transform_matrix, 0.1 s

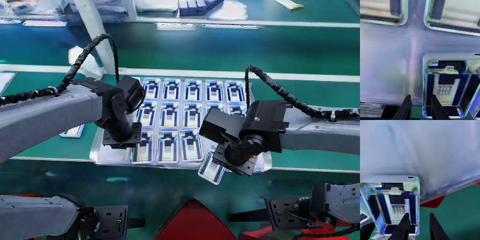R 129 -90 63, 0 -1 -100, -52 -85 1, 28. L 206 205 57, -2 0 -100, 2 -100 0, 28. Camera -11 62 566, 51 -3 -86, -5 -100 1
right matrix: 0.854 -0.520 -0.003 0.129 -0.520 -0.854 -0.006 -0.090 0.000 0.007 -1.000 0.063; gripper: 0.028
left matrix: 1.000 0.023 -0.017 0.206 0.023 -1.000 0.004 0.205 -0.017 -0.005 -1.000 0.057; gripper: 0.028

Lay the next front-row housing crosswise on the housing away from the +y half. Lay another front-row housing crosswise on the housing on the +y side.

right matrix: 0.854 -0.520 -0.010 0.130 -0.520 -0.854 -0.011 -0.093 -0.003 0.014 -1.000 0.049; gripper: 0.029
left matrix: 1.000 0.021 -0.010 0.210 0.021 -1.000 0.000 0.204 -0.010 0.000 -1.000 0.049; gripper: 0.029
